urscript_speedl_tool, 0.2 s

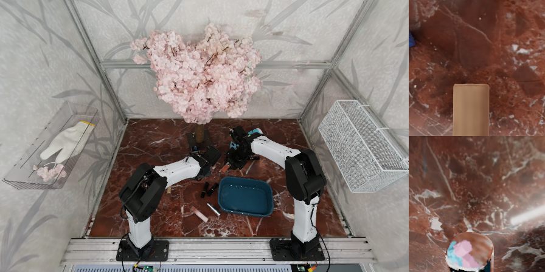R 114 818 475, -38 92 4, 69 31 -65, 21. L -35 823 446, -13 89 43, 97 3 23, 19. Camera 889, 0 77 63, 100 0 0

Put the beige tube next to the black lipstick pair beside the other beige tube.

speedl(in_tool([0.015, 0.079, -0.084, -0.24, 0.06, -0.38]), a=5) # right
rq_move(211) # right
speedl(in_tool([-0.043, -0.128, -0.027, -0.09, 0.01, 0.17]), a=5) # left
rq_move(214) # left
